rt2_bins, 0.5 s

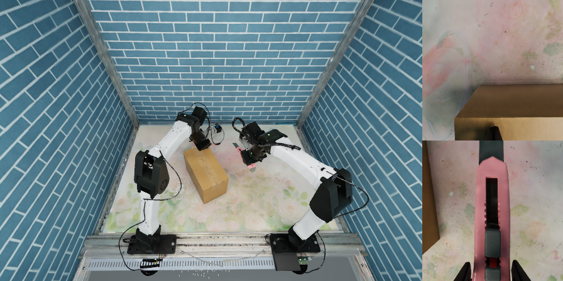R 326 -125 182, 28 11 -95, 39 -92 1, 34. L 409 76 179, 18 -34 -92, -89 -45 -1, 0. Camera -131 62 880, 64 -1 -77, -1 -100 1

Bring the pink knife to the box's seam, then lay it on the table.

0 156 99 109 128 126 127 177 128 128 128 128 128 128 255
